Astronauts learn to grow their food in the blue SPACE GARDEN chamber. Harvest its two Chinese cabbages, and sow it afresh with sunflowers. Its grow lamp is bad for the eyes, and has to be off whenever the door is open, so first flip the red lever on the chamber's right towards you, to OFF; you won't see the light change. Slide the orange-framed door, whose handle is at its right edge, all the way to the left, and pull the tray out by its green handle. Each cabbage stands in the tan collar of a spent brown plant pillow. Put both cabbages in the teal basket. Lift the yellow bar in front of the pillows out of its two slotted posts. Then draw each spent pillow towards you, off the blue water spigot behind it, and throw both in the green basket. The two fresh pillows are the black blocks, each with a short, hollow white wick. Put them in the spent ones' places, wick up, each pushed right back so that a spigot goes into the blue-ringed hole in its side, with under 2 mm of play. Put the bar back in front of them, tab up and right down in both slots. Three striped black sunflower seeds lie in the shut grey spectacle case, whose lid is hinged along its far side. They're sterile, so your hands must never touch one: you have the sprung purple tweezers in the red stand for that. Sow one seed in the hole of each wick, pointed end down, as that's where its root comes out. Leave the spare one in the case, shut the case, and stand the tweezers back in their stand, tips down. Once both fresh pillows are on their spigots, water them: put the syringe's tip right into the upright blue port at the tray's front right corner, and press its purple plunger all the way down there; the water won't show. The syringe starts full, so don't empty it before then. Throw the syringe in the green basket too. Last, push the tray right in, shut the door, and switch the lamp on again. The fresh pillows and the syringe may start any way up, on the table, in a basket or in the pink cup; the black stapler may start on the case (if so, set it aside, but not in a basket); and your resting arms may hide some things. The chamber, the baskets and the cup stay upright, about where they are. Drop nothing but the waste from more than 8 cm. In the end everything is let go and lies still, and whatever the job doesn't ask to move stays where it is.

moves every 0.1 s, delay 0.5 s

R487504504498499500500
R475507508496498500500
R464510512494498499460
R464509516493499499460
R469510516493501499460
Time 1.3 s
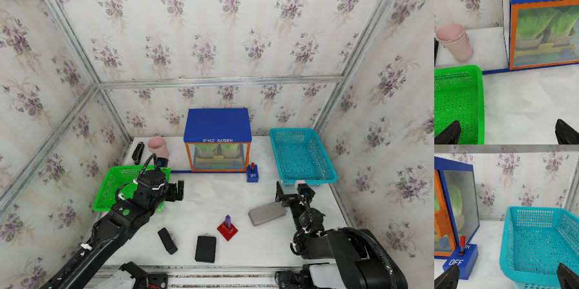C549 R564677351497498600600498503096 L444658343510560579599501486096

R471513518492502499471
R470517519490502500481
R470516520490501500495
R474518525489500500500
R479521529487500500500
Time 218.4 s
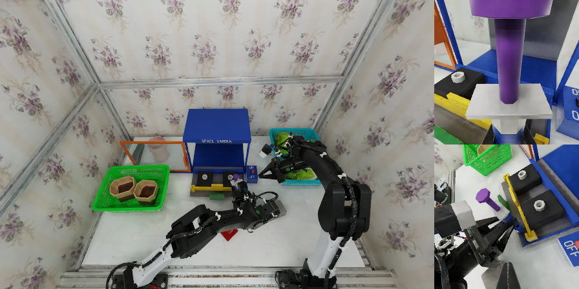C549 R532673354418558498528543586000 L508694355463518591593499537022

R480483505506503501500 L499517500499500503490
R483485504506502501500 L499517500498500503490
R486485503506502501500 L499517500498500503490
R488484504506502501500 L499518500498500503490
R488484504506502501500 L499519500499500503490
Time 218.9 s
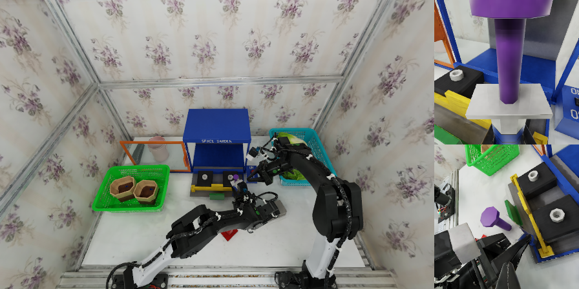C549 R521675353419558494527547584000 L508695355464518591593498537022

R488483503506501502500 L499520500499500503490
R489483503506501502500 L498520500498499504490
R489483503506501502500 L498520500498499504490
R488483503506501502500 L499521500498500504490
R491483503507501502500 L500520500499500503490
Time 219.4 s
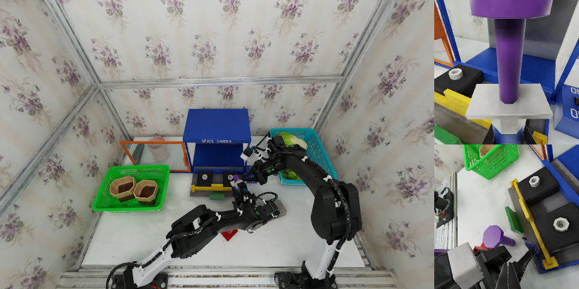C549 R515675353419559494528547584000 L508695355464519592593497537022

R494483504507501502500 L500519500499500503490
R496483504507501502500 L499519500499500504490
R497483504507501502500 L498520499498500504490
R496483503507501502500 L498520499498500505490
R496482503507501502500 L498518499498500505490
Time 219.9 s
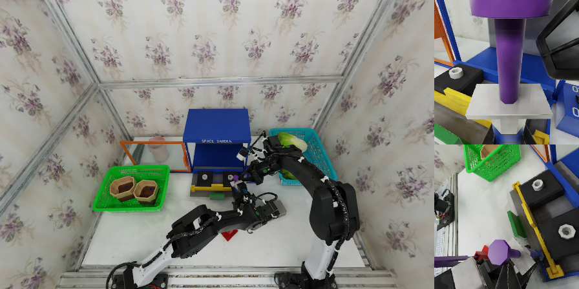C549 R511675353419559494528548583000 L508696355464519591593498537022

R495482503507500503500 L498517499498500504490
R495484501505499504500 L499515499497500502490
R495490500502499503500 L500508499
R499497501 L500502500
R501501502 L500503500
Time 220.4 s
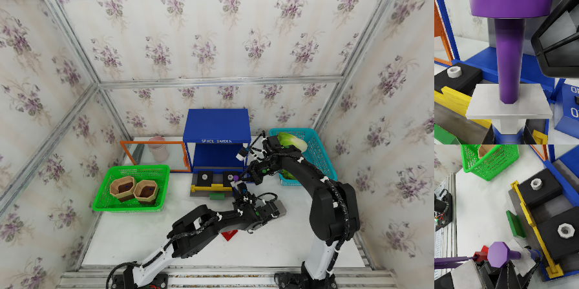C549 R512675353420560496531547583000 L508696355464517592593497537022

R501502502 L500503500
R501502502 L500503500
R501503502 L500503500
R501503501 L500502500
R501504500
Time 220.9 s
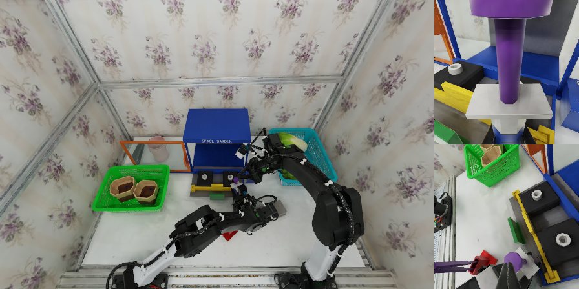C549 R510671353419558499529542586000 L508700355463516591593500538022

R501505500
R501505500
R500504500
R500504499
R501502500
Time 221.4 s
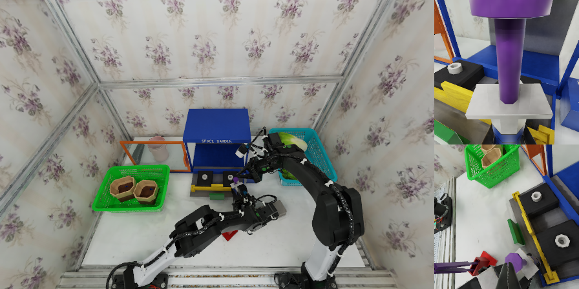C549 R510670354418558499529542586000 L508700355463517591593500538022

hold
hold
hold
hold
hold
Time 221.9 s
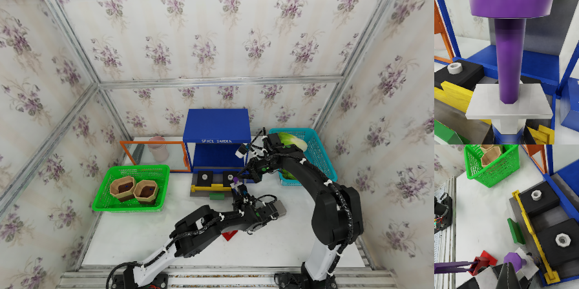C549 R510671354419558498529543586000 L508700355463517591593500538022

R495505500
R490510500
R491510500
R494510499
R497513500
R499516500
R500521500
R500524500
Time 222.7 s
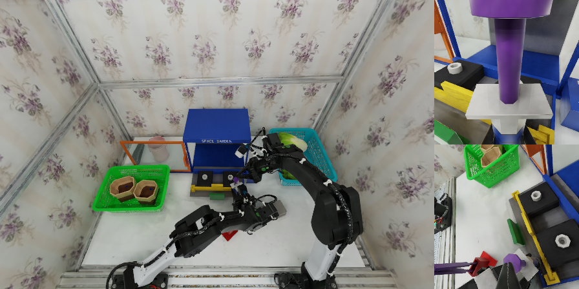C549 R509671354418558499529543586000 L508700355463517591593500538022

R500525501
R500527500
R501526500
R501524500
R501521500
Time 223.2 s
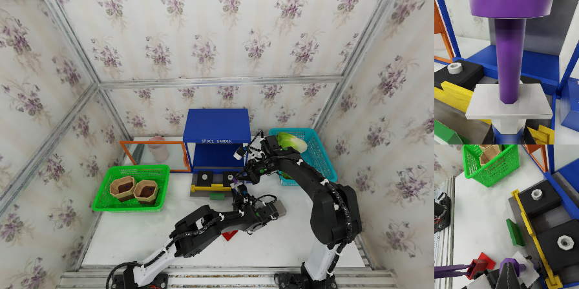C549 R508674354418558498529543586000 L508700355463517591593500538022

R501521500
R502519500
R502520499
R502520499
R501520498
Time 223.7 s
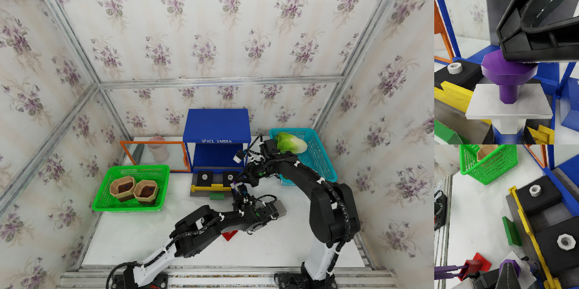C549 R508679354418557499528543586000 L508700355463517591593500538022

R501518498
R502516498
R502514499
R502513498
R502513498
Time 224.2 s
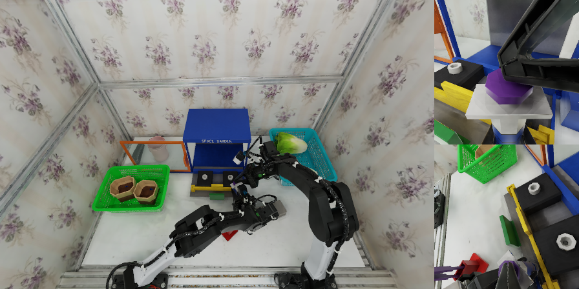C549 R508682354418557499528542586000 L508700355463517591593500538022

R502513498
R502512498
R502511498
R503511498498501497500
R504511498498501497500
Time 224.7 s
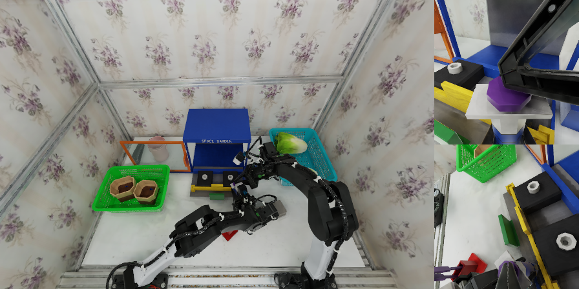C549 R508683354418557499528542586000 L508700355463517591593500538022

R504511498498501496500
R504511498498501496500
R504511498498501496500
R504511498498501496500
R503511497498501496500
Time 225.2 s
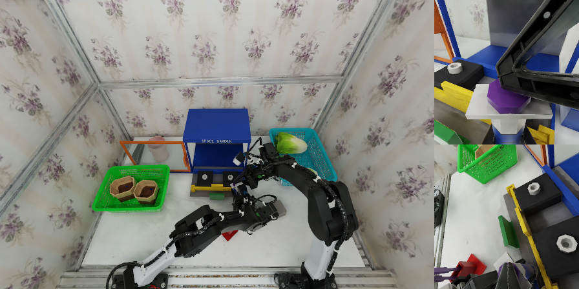C549 R507684355417555499527542587000 L508700355463517591593500538022

R508498498498501496500
R513486498497501496500
R527483498498501496500
R539483499499501497500
R542482500
R541479499
R539477498503497502500
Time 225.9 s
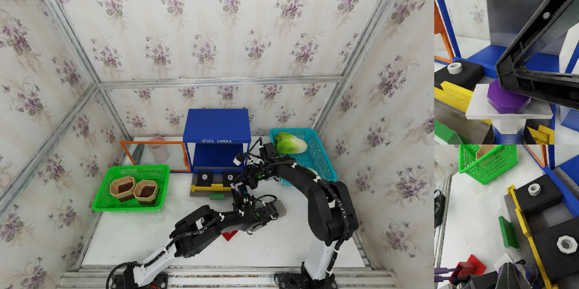C549 R507684354417555499526542587000 L508700355463517591593500538022

R540478498503497502500
R527482496502497503500
R526483497502500503500 L500495500
R529484499502504503500 L500490500
R536483503502507503500 L500484500
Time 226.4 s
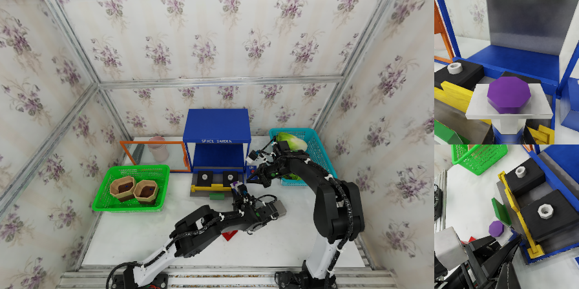C549 R523682355420559500532544584000 L508700355463517591593500538022

R529483504503506503500 L500484500
R529483504503507503500 L500477500
R530484505503508503500 L499469499
R537484507503511502500 L499462499
R529484506503509502500 L499462499
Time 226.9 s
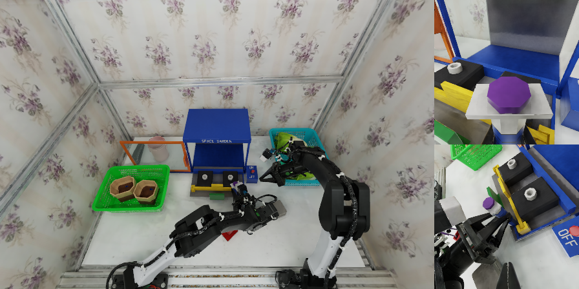C549 R537681356420560503535543583000 L508700355463518591593500538022

R529484506503509502500 L493451499501500498490
R530484507503509502500 L486440499500500497490
R538484509503511502500 L480429499500499496490
R529484508504509502500 L483431499503499498490
R515486505503505502500 L484441501506498500490
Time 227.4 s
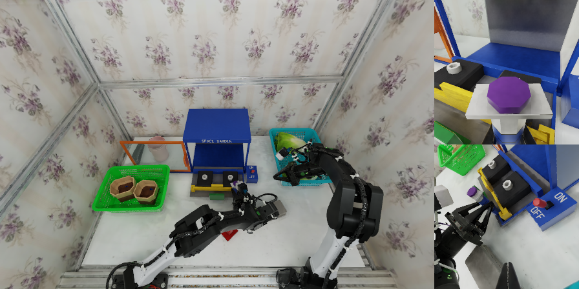C549 R552680358421559514546544577000 L508700355463521591593503537022

R501486502503501501500 L477447504504498498490
R497486502503499501500 L468446504500498497490
R497486502503499501500 L461435505499497494490
R497486502503499501500 L472434507503497492490
R497486502503499501500 L482444506506498493490
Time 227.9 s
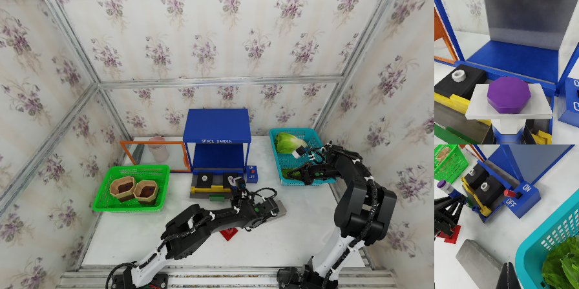C549 R566680360423559525557544570000 L506691353466530589594503535022

R497486502503499501500 L476455503503499494490
R497488501503499502500 L465458502499499494490
R497491500 L455450504497498492490
R497493499 L464445507502497490490
R497493500 L464449505501498491490
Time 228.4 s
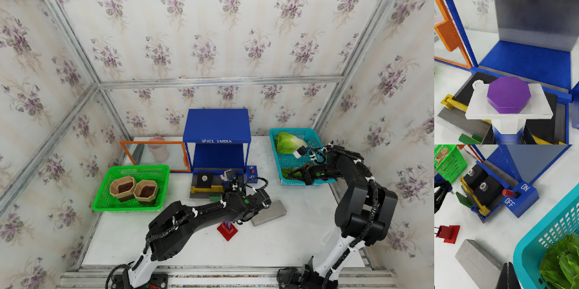C549 R567680360424559526557543570000 L497682354465539585593505536022

R498494500 L462458502498499492490
R499495500 L454463501495499493490
R499495500 L462461503499498493490
R500496500 L461462503499499493490
R500497500 L460467502497500493490
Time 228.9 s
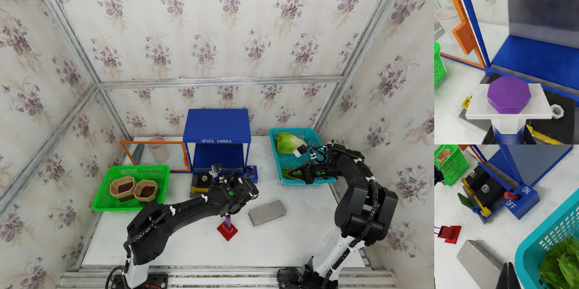C549 R566678360423559526556543571000 L485677354467551580593505536022

R500497500 L452469502495500492490
R501498500 L461467503499499493490
L463470502500500493490
L462475502498501494490
L455478501496501494490
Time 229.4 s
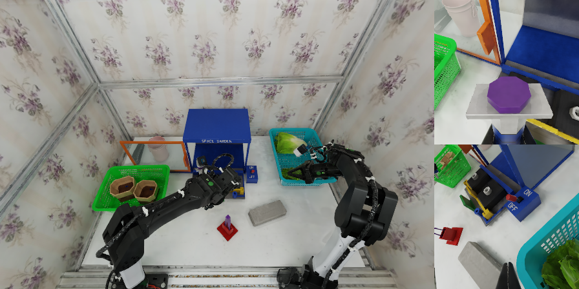C549 R566677361422557526555543571000 L472674353469565570593505536022

L461475504500500495490
L463477502500501495490
L463481501499502494490
L457484502497501494490
L462482503500500496490
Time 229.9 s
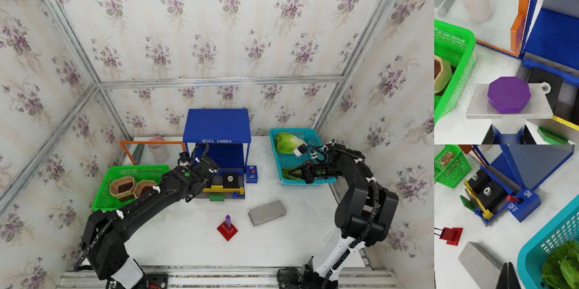C549 R566677360422557526556543571000 L456673353473578557593505537022

L466485503501502496490
L467490503501503496490
L461495503500502496490
L466490505503501498490
L471495506504502499490
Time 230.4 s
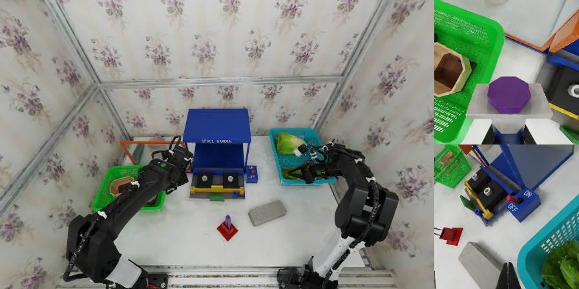C549 R566677360422557526556543571000 L440675353479588542592504539022

L474503507503503499490
L470512508502502499490
L472506511505501501490
L482497514508502502490
L491487515510502504490
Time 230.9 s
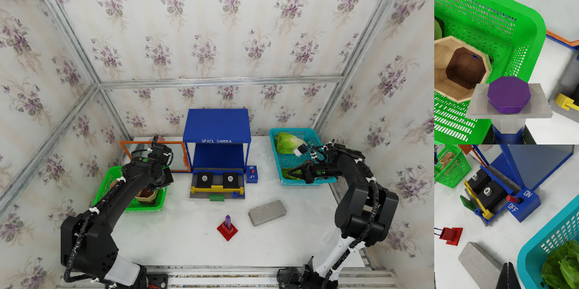C549 R566676360422557527556543571000 L428681352486595529592502539022

L493482517512501504490
L491482516511500505490
L491482515511500505531
L491482515511500505531
L491483513510499505520
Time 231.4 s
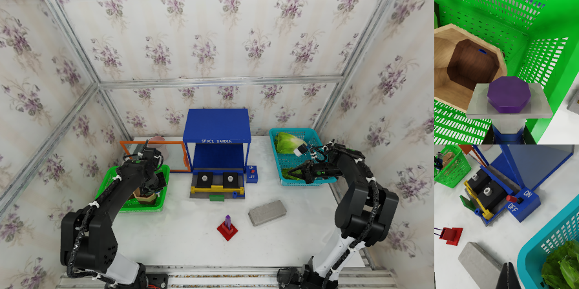C549 R566676360422557527556543571000 L421689350491597520593500537022

L491484510509499504500
L493486506507499503500
L495490503504499502500
L498496501
hold
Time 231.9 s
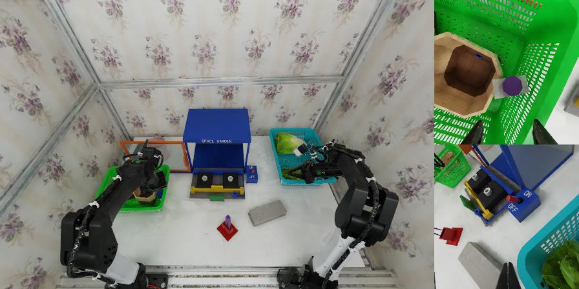C549 R566676360422557527556543571000 L422688352491597524593500536051

L500486500
L501471500
L501473499
L516485495498505499500
L530497490495510500500
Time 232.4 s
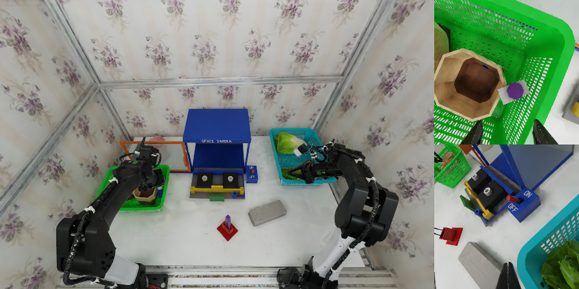C549 R566676360422557527556543571000 L420684354488594531593500536051

L535498491496512500500
L543500495498515499500
L543505497499515499500
L545509497499516499500
L548511498499517498500
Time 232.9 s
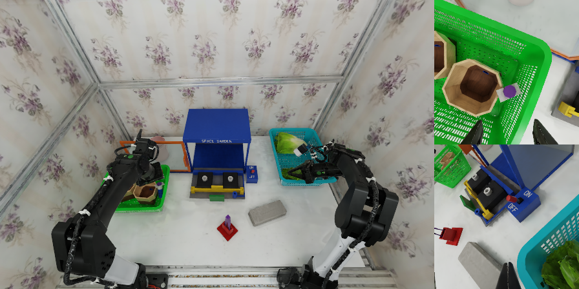C549 R566676360422557527556543571000 L421675356488593534593499535051

L549513499499517498500
L548516499498517498500
L550518499498518498532
L551518498498518498532
L549516498499518497517
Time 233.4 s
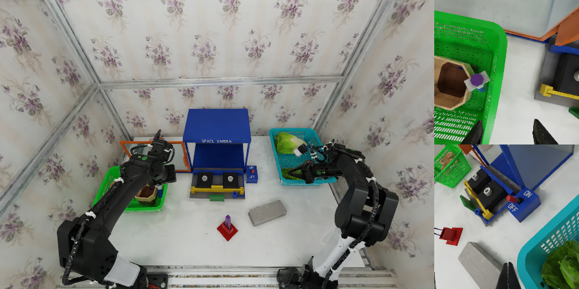C549 R566676360422557527556543571000 L436674354494593537599499517051

L550516497499518497500
L551515496499519497500
L548515496499518498500
L549515494499519498500
L551513494500519497500
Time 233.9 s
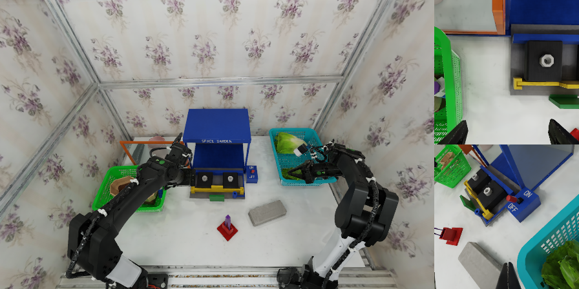C549 R566676360422557527556543571000 L453676353503592539600499495083

L547512494500518497500
L549512492499519497500
L549513490499520497500
L545512490499518497500
L547514486499519497500
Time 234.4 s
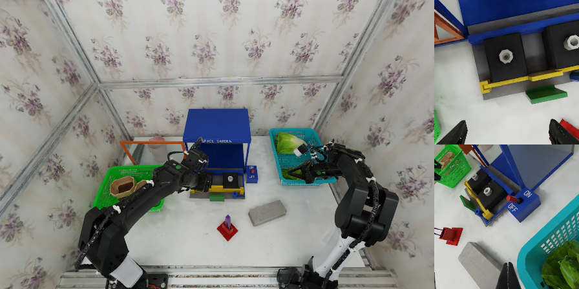C549 R566676360422557527556543571000 L469680351511592538597499474083

L548514485500520497500
L544513486500519498500
L545513484499520498500
L546514483499521498500
L541513484499518497500
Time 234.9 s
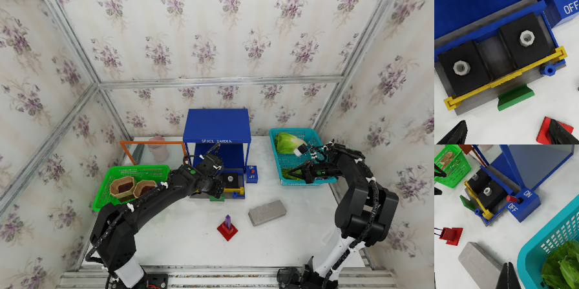C549 R566676360422557527556543571000 L485682348521591537589499454083

L543515480499520498500
L544515477499521498500
L540513480499519498500
L542514477499520498500
L543514475499521497500
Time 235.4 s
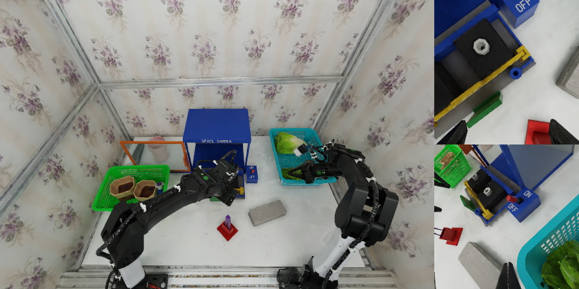C549 R566676360422557527556543571000 L499685343529590534576500435083

L538514478499518497500
L539515475498519498500
L537515476498519498500
L537514477499518498500
L528513480498515498500
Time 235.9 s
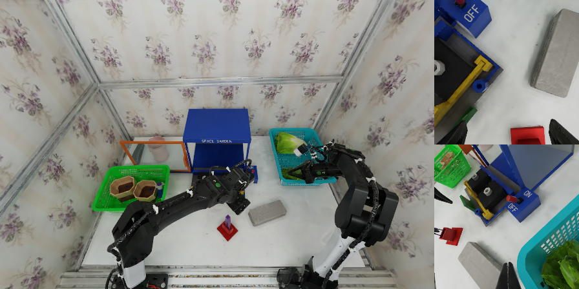C549 R566676360422557527556543571000 L511687336536589529560501420083

L523516484497511499500
L520518489497508499500
L520520491497507499500
L518521491497506499500
L517519491497506499500
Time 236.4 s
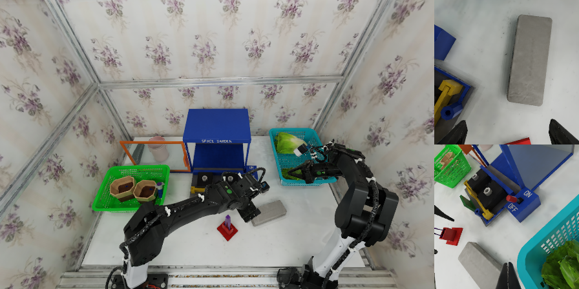C549 R566676360422557527556543571000 L523690330542588523543503410083

L517516490497506498500
L517515490497506498500
L517516490496505498500
L516516491496505498500
L514514490496504499500
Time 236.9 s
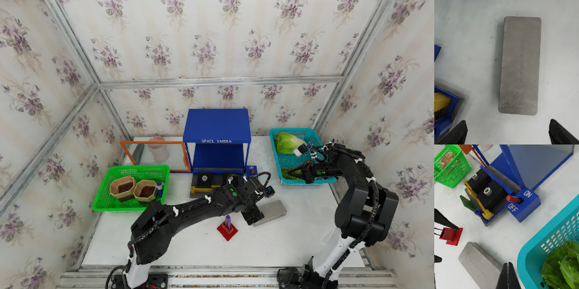C549 R566676360422557527556543571000 L527693328543588521538504407083

L511512490496504499500
L510510490496504499500
L509510490496504499500
L509511490496504499500
L508510491497503499500
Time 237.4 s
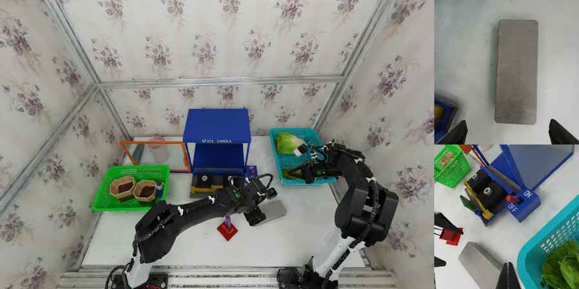C549 R566676360422557527556542571000 L529696328544587520536504407083

L505507494498502500500
L502502497
L501500500
hold
hold
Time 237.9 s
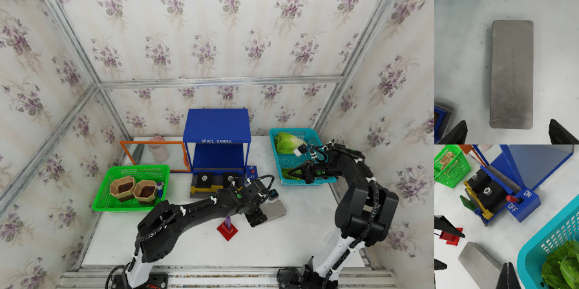C549 R566676360422557527556542571000 L531697327545588518534502406083

hold
hold
hold
L506509505
L514517509500501500500
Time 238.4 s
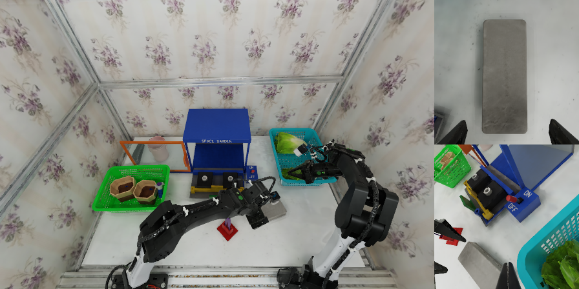C549 R566676360422557527556542571000 L532698326546588516532500405083

L516522510
L514522508
L511516505
L511510504
L508504503
L505501501
L503499500
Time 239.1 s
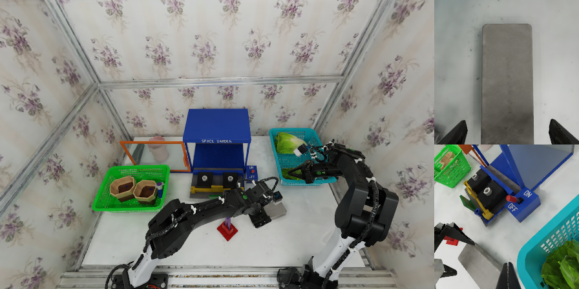C549 R566676360422557527556542571000 L536704328545588515532500405083

L502499499
L502499499
hold
L501500499500500500471
L500500499500500500471
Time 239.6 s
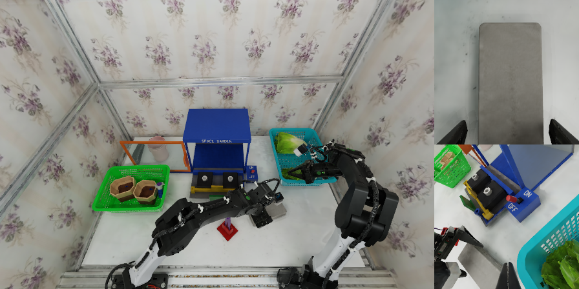C549 R566676360422557527556542571000 L539708329545588515532500405083

L500500500500500500485
L499501501500500500494
L499501501500500500494
L499500500500500500494
L499501500500500500504
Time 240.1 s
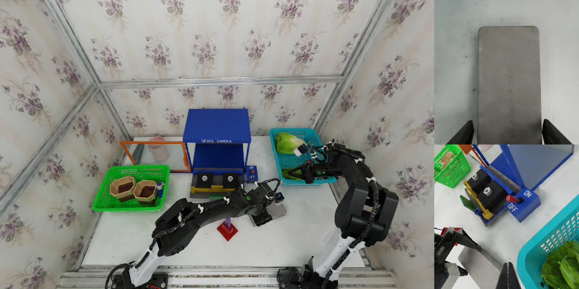C549 R566676360422557527556542571000 L539708329546588515531500405066

L499500500
L499499501495500498500
L499498501490500497500
L500496500484501495500
L499495501479500493500
L498494501476500493500
L498494501475499492500
L498495501475499492500
L497495500475499492500
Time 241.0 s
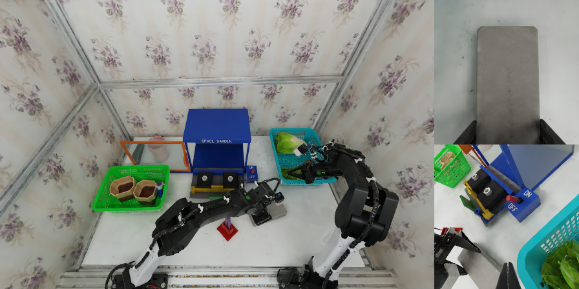C549 R566677360422557527556542571000 L540708329547587512530496405061

L497495500474499493500
L497495500474500493500
L497495500474500493500
L496495499474500492500
L496496499473500493500
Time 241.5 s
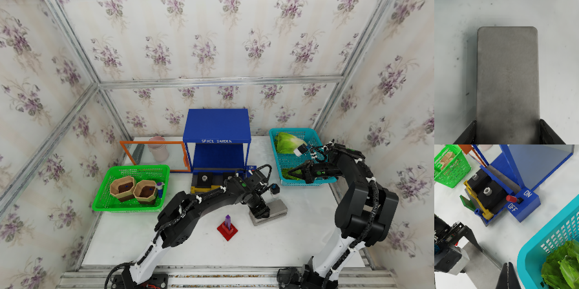C549 R566677360422557527556542571000 L540705331555583489529469409061

L496496499473500493500
L496496499473500493500
L495497498473500493500
L496497496479500495500
L496498495485500497500
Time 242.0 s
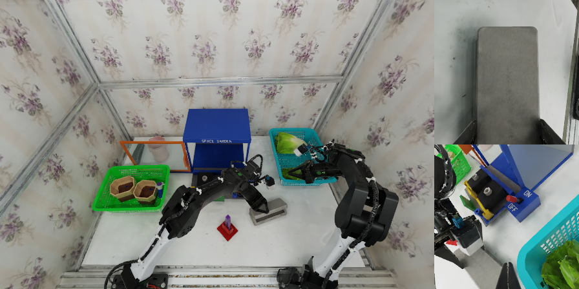C549 R566677360422557527556542571000 L539704333562572468525443422061

L497499493490501499500
L497499493492501500500
L497499493493501500500
L497500493493500500500
L497499495494500501500
